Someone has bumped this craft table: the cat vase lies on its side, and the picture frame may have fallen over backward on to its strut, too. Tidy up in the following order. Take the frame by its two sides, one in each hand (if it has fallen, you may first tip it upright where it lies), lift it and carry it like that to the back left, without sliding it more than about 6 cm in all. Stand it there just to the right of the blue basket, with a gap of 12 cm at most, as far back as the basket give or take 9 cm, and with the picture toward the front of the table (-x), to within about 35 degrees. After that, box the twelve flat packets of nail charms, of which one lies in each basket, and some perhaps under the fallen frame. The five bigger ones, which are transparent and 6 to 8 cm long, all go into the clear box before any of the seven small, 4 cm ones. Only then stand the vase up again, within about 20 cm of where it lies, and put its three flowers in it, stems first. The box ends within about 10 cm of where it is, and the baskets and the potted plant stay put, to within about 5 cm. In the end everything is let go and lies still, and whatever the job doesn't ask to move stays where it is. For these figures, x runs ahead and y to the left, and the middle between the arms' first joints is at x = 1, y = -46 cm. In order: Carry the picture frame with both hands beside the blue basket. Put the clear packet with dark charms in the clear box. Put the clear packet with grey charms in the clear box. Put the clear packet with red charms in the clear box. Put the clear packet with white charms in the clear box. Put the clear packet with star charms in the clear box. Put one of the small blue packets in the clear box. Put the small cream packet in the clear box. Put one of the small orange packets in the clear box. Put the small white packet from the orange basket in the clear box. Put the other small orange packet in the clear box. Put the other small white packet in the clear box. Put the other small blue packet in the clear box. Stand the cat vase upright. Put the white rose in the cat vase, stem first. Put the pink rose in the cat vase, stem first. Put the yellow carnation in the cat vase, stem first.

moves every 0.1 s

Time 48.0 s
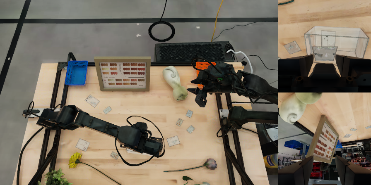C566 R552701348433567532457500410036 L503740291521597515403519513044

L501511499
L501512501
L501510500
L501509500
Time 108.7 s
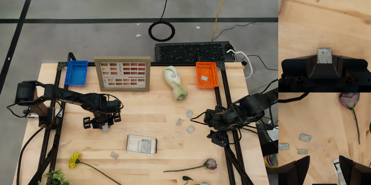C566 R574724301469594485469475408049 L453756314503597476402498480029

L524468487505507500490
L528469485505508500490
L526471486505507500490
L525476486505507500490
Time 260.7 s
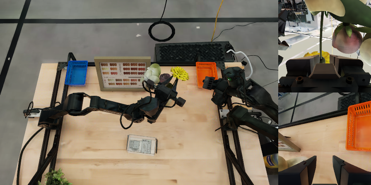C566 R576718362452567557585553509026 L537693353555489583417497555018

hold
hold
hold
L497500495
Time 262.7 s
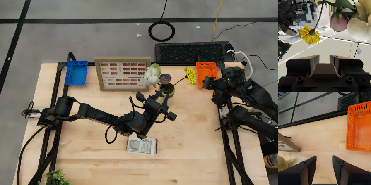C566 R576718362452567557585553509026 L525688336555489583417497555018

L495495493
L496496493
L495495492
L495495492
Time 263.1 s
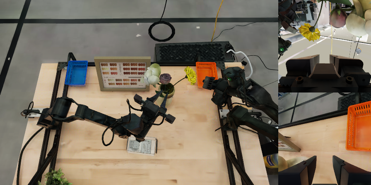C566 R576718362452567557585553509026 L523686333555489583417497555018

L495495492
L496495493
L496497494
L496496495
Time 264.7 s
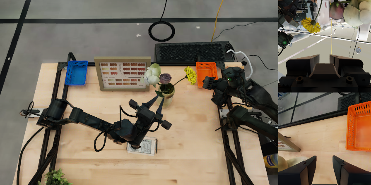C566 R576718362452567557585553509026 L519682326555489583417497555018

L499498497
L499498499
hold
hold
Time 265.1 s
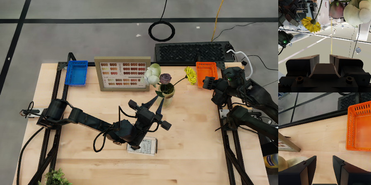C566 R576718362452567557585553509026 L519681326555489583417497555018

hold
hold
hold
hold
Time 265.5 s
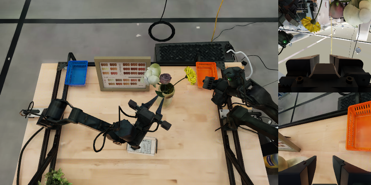C566 R576718362452567557585553509026 L519681326555489583416497555018

hold
hold
hold
hold
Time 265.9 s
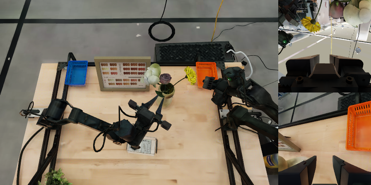C566 R576718362452567557585553509026 L519681326555489583416497555018

hold
hold
hold
hold
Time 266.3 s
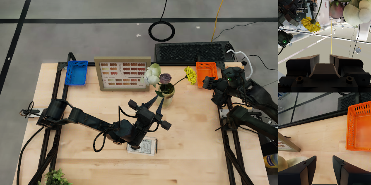C566 R576718362452567557585553509026 L519681326555489583416497555018

done
